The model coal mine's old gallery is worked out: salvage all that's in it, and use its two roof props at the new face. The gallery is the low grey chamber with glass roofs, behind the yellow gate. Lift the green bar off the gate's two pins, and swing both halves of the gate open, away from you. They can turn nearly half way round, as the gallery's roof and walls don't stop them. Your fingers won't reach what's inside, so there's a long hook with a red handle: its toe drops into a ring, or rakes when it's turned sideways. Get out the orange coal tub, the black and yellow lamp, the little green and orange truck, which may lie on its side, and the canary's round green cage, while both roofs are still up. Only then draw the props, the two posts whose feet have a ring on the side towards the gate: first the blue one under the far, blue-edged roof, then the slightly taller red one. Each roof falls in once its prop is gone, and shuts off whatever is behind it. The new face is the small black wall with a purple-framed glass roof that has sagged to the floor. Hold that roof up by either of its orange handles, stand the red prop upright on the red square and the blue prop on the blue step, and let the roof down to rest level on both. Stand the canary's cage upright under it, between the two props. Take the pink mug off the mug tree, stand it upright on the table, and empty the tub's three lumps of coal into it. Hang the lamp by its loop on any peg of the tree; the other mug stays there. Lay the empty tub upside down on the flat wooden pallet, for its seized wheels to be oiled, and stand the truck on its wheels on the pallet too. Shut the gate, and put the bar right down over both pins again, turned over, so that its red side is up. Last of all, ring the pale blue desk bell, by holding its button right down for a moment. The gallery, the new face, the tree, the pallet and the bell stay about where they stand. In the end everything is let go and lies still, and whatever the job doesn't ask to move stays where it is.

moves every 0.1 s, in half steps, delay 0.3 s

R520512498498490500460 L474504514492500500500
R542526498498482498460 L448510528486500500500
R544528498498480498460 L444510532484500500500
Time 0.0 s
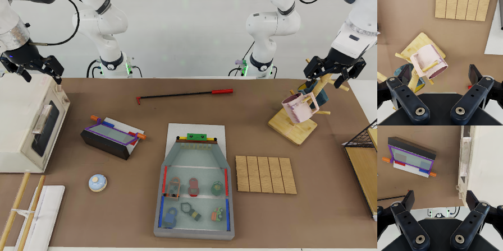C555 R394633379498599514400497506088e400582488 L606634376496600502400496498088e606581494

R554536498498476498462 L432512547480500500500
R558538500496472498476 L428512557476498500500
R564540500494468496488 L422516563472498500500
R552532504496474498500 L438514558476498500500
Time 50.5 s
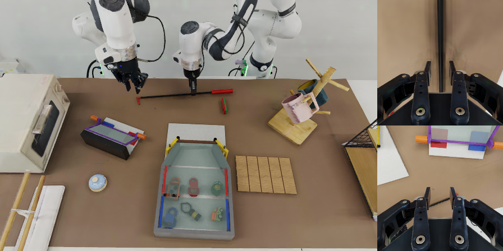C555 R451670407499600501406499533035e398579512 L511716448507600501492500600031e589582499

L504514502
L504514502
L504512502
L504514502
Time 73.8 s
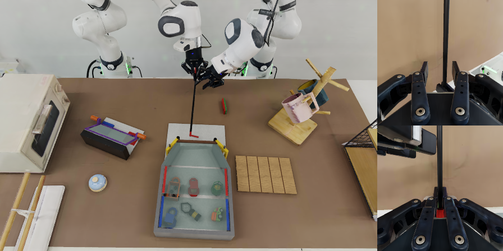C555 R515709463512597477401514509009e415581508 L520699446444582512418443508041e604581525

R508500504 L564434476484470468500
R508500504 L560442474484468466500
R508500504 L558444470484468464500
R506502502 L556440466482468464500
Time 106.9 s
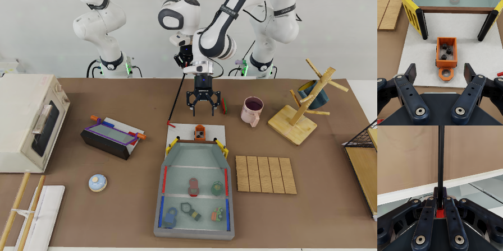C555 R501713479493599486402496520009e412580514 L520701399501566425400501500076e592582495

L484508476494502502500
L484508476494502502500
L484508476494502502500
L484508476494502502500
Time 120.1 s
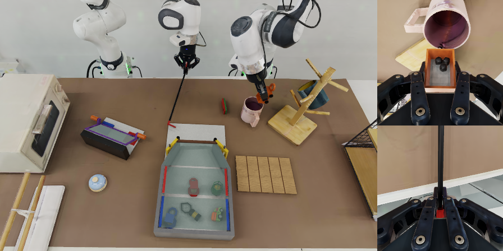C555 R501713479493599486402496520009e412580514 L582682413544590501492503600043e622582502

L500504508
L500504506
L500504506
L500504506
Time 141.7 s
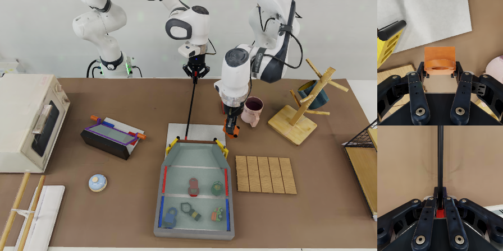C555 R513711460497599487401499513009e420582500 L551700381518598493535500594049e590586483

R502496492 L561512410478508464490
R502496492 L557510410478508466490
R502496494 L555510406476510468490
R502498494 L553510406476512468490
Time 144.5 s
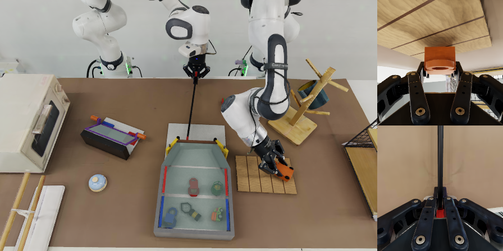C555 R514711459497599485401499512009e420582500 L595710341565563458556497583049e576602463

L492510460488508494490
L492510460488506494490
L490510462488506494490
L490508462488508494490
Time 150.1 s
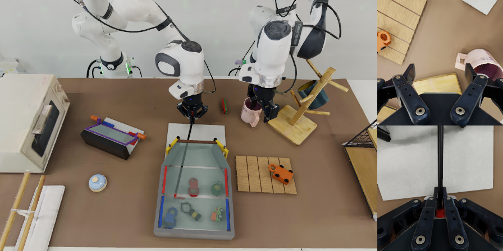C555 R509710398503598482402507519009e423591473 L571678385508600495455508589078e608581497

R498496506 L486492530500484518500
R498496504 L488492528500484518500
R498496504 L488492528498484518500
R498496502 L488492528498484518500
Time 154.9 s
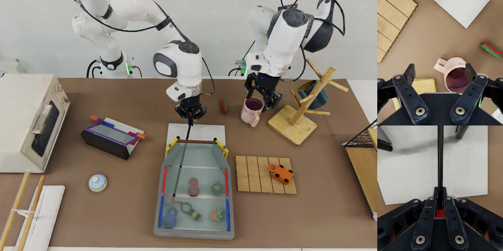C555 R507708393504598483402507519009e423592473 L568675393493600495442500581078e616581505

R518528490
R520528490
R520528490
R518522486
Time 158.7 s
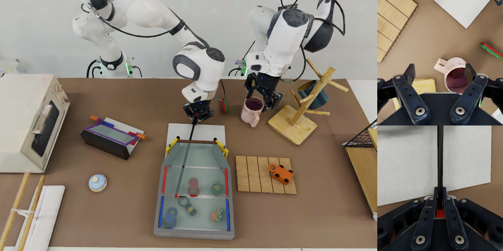C555 R511714399482598489404485522009e432599467 L568675393493600495442500581078e616581505

R504502492
R504500494
R502500496
hold
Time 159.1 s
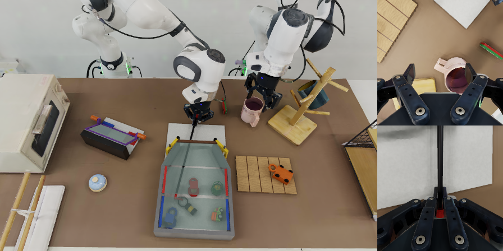C555 R511714398482598489404485523009e433599467 L568675393493600495442500581078e616581505

R502500506498504504492
R504500514500506508492
R506500526500510506492
R510498532500512504492
R514500538500512502492
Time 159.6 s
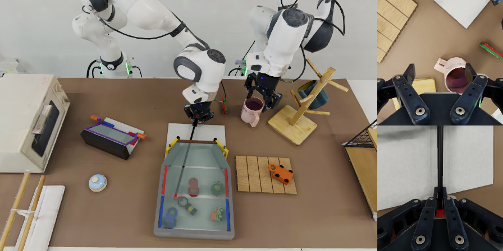C555 R512714400481598489404484524009e433599467 L568675393493600495442500581078e616581505

R514500544500512502492
R516500552500512502492
R516500558502510502492
R516500566502508502492
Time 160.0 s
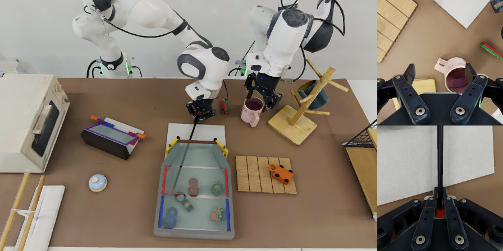C555 R514714404479597490406483529009e435600468 L568675393493600495442500581078e616581505

R513500570502508500492
R509500574504506500492
R505498578
R497496580504500500492
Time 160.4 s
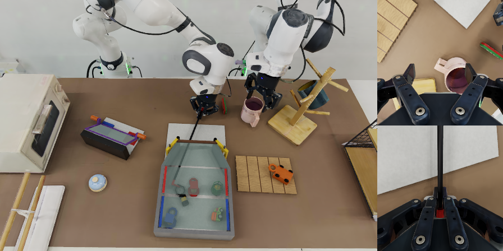C555 R518715410478597489407483533009e436599470 L568675393493600495442500581078e616581505

R493492582504496500492
R487490584504494500492
R485488584502492498492
R483490584502492498492
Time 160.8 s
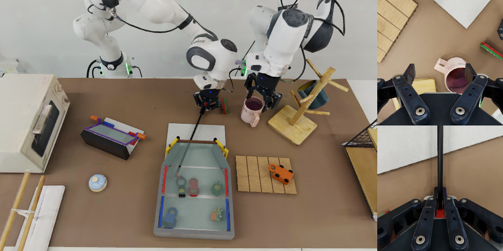C555 R521716419478597490407482533009e438599472 L568675393493600495442500581078e616581505

R483490582502490496492
R483492582502490496492
R485492580502490496492
R483492580502490496492
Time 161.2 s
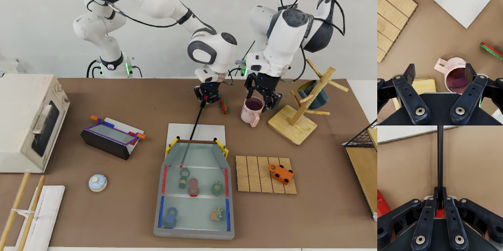C555 R521716429477597489406481528009e437596475 L568675393493600495442500581078e616581505

R483492580502492496492
R481492578502492496492
R479492578502490496492
R475492578502490496492
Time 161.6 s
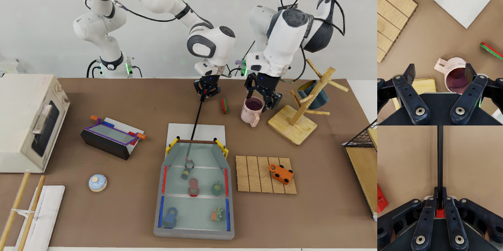C555 R521716438478597487404481522009e436594479 L568675393493600495442500581078e616581505

R473492580502490496492
R471492580502490496492
R471492580502490496492
R471492578502490496492
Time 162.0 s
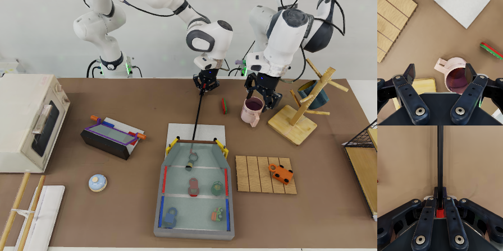C555 R520716448479597486403481516009e434591483 L568675393493600495442500581078e616581505

R471492576502490498492
R473492576502492498492
R475492576502494496492
R477494574502494496492
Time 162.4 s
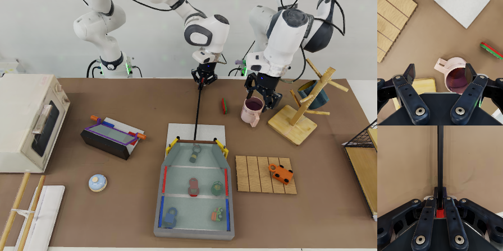C555 R519716457480597485402481510009e432589487 L568675393493600495442500581078e616581505

R477494572502496496492
R477494568
R480494564500498496492
R482494558
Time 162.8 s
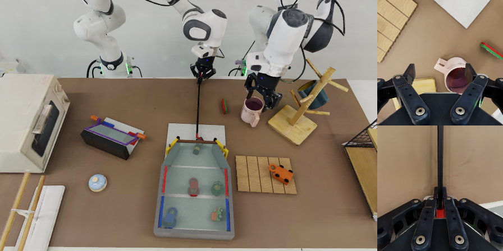C555 R518716468480597485402481506009e431587491 L568675393493600495442500581078e616581505

R484494556
R486490550
R486488546502500496492
R484474528506502496492
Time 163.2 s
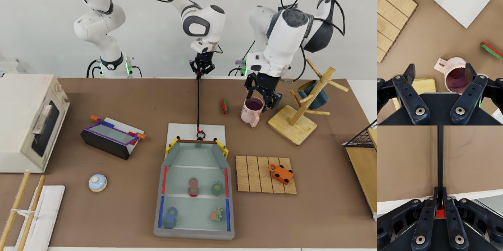C555 R517717475481597484402481504009e430587494 L568675393493600495442500581078e616581505

R482460510510502498492
R476448500510500498492
R468440494508500498492
R462438494
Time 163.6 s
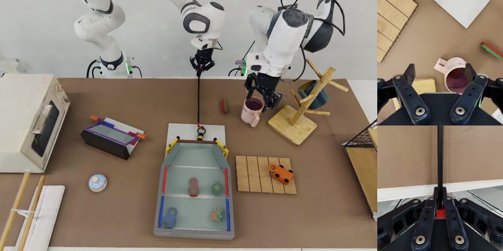C555 R518715479482597486402482505009e429586496 L568675393493600495442500581078e616581505

R458442498
R450462504500504496492
R442482508498508490492
R434498510498514486492
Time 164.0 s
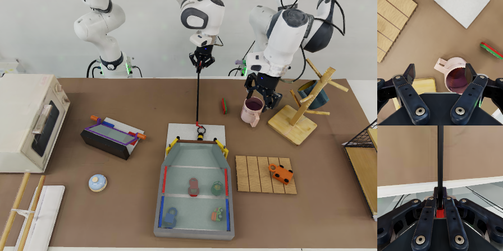C555 R517708478482598489402483505009e425584499 L568675393493600495442500581078e616581505

R430506507498518480492
R432514501496518480492
R436516496496516484492
R446516494496514486492
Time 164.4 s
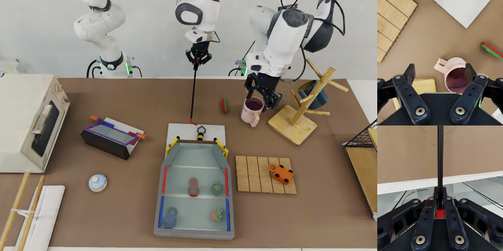C555 R512707480486599491401487510009e419582505 L568675393493600495442500581078e616581505

R456514492496512490492
R466514492498510492492
R472512492498508494492
R474512492498508494492
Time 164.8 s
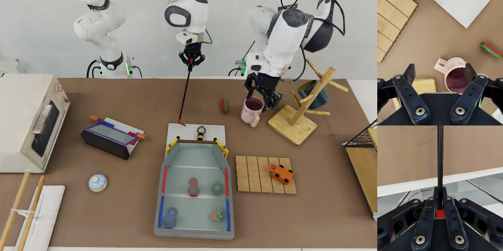C555 R506710480491599490401493515009e414580510 L568675393493600495442500581078e616581505

R476514492498508494492
R476510494498506494492
R480506494498506494492
R482502494498504496492
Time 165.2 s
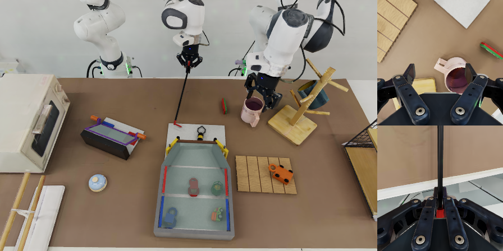C555 R504712480492599490402494518009e413580510 L568675393493600495442500581078e616581505

R484498494498504496492
R484498494
R484498494
R484498494
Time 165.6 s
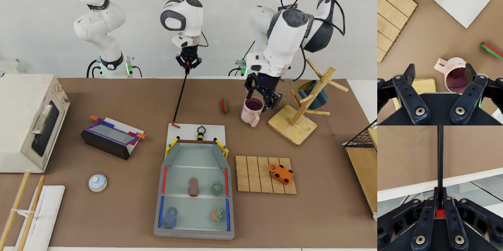C555 R503713480493599490402494518009e413580510 L568675393493600495442500581078e616581505

R484498494
R484498494
R484498496
R488496498
R492496500
R498496502
R502496502
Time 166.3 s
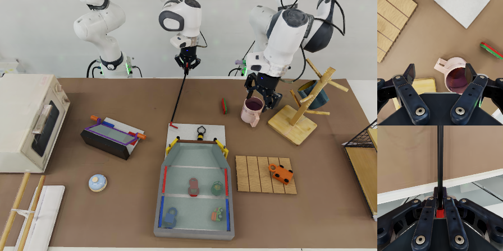C555 R502713479493599490402496520009e412580511 L568675393493600495442500581078e616581505

R502498502
R502498504
R502498504
R502498504
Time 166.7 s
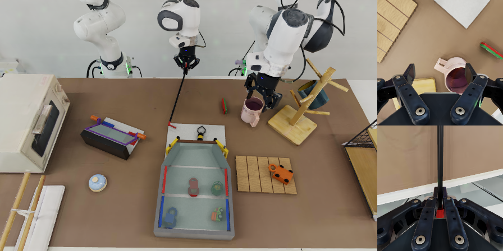C555 R501713479494599489402496521009e412580512 L568675393493600495442500581078e616581505

R502498502
R502498502
R502498502
R502498502
R502498502
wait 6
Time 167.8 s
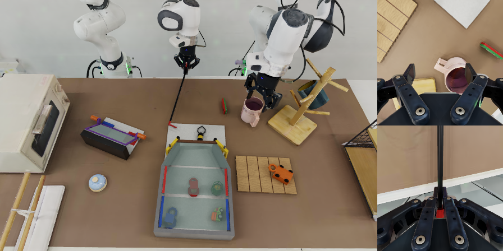C555 R501713479494599489402496520009e411580512 L568675393493600495442500581078e616581505

hold
hold
L480512498496490502474
L458524494494480504474
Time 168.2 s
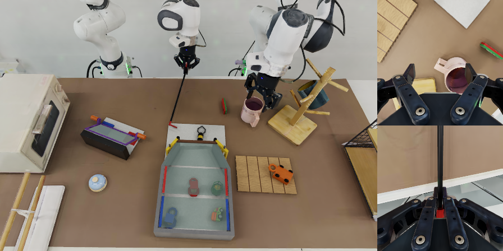C555 R501713479494599489402496520009e411580512 L568675393493600495442500581078e616581505

L434540492490470506474
L414554491488464506490
L422554495490468506500
L422554495490466506500
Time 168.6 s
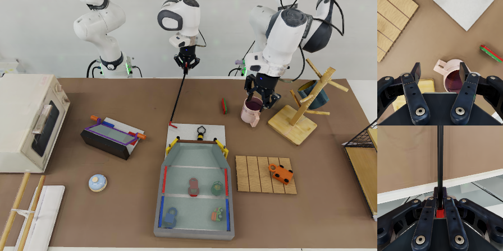C555 R501713479494599489402496520009e411580512 L564677392492599492435501576052e614581504

L422554491490464508500
L434544492490468508500
L430548493490468508500
L426550493488464510500
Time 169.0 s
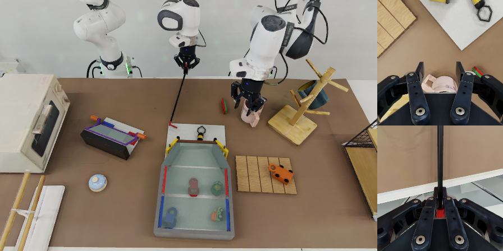C555 R501713479494599489402496520009e411580512 L552683390492599486424503564053e609580501

L436544494490468508500
L432548495490466508500
L428550491488464508500
L436542492490468508500
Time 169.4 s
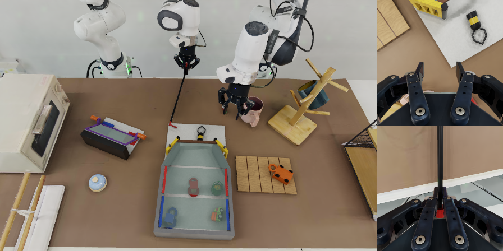C555 R501713479494599489402496520009e411580512 L543689389492598481415503553053e604581497

L432544491490468508500
L434542490490468508500
L436538486490468508500
L450528488492478506500
